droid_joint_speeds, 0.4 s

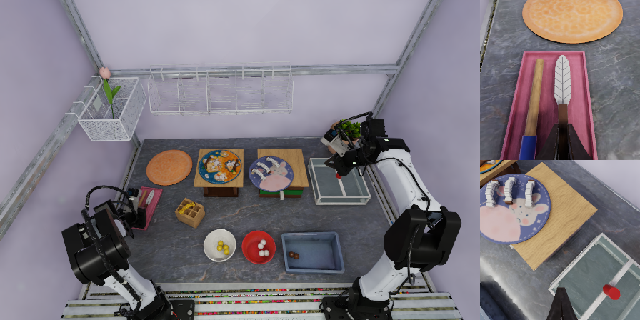R joints -6 98 93 -57 -29 -43, 418 -265 225, 45 44 -78, 70 -72 0, 0. L joints 36 100 37 15 33 32, 354 444 31, 76 -12 -64, -16 -99 0, 9. Camera -113 52 887, 64 0 -77, -2 -100 -1

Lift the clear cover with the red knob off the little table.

[0.00, 0.00, 0.00, 0.00, 0.00, 0.00, 1.00, 0.01, 0.06, -0.02, 0.06, 0.01, 0.00, 1.00]
